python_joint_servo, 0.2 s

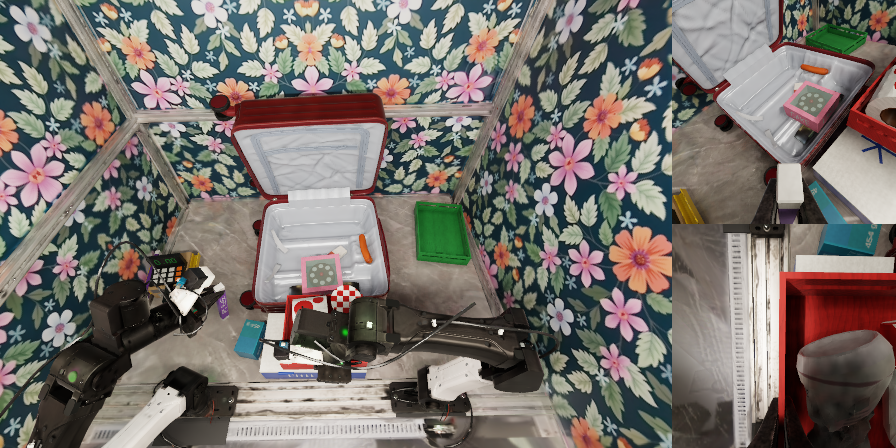R joints 83 75 79 -74 -2 -7, 33 -33 224, 0 33 -94, 100 -1 0, 4. L joints -22 30 58 -55 15 22, 164 197 310, 70 -54 -46, -68 -70 -22, 14. Camera -135 -72 897, 64 0 -77, -2 -100 -2
right.servo_j([1.444, 1.316, 1.379, -1.297, -0.040, -0.118])
right.gripper.move(0.004)
left.servo_j([-0.387, 0.516, 1.013, -0.962, 0.255, 0.379])
left.gripper.move(0.014)

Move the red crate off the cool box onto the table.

right.servo_j([1.441, 1.308, 1.374, -1.289, -0.040, -0.122])
right.gripper.move(0.000)
left.gripper.move(0.000)
